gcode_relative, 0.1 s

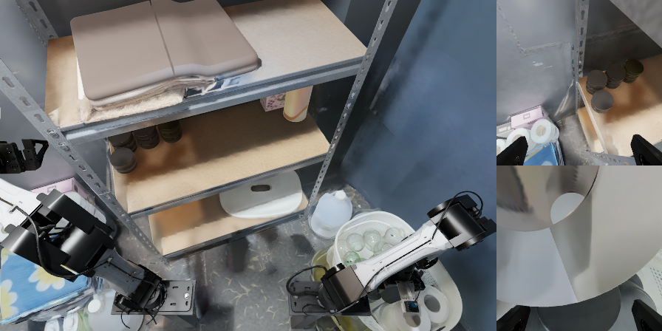R 62 -511 152, -33 -9 -94, 3 99 -10, 93. L 274 506 661, 84 -1 -55, 1 -100 2, 95. Camera -139 -16 1195, 56 0 -83, 0 -100 0

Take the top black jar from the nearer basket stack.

T1 G91 G1 X-0.9 Y-0.1 Z-2.5 A-0.1 B0.0 C-0.3 S93.5
